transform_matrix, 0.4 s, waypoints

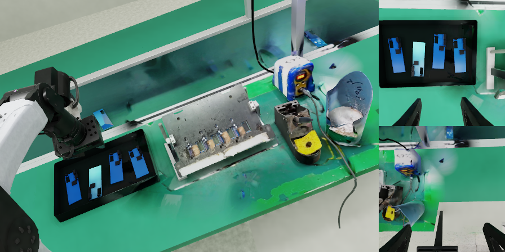R 274 -440 319, 48 1 -88, 1 -100 -1, 95. L 344 344 185, 33 -1 -94, 1 -100 2, 52. Camera -216 128 710, 70 -4 -72, -28 -93 -23
right matrix: 0.878 0.005 0.479 0.274 -0.001 -1.000 0.014 -0.440 0.479 -0.013 -0.878 0.319; gripper: 0.095
left matrix: 0.944 0.009 0.329 0.344 0.014 -1.000 -0.012 0.344 0.329 0.016 -0.944 0.185; gripper: 0.052

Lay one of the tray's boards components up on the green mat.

left matrix: 0.990 0.065 0.128 0.400 0.064 -0.998 0.014 0.277 0.129 -0.006 -0.992 0.056; gripper: 0.050
